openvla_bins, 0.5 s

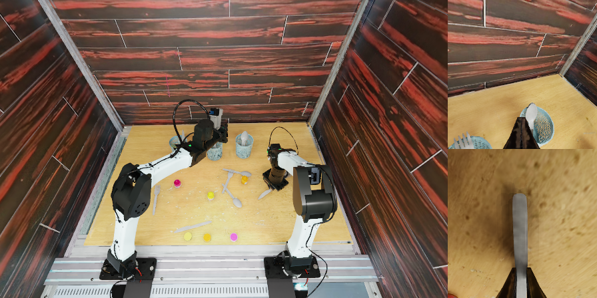R 227 185 940, 1 65 76, 57 62 -54, 11. L 8 -105 898, 50 -51 70, 86 21 -47, 0. Camera 881, -1 -62 -78

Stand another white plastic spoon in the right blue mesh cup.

127 135 135 128 128 127 16 128 128 128 128 128 128 0
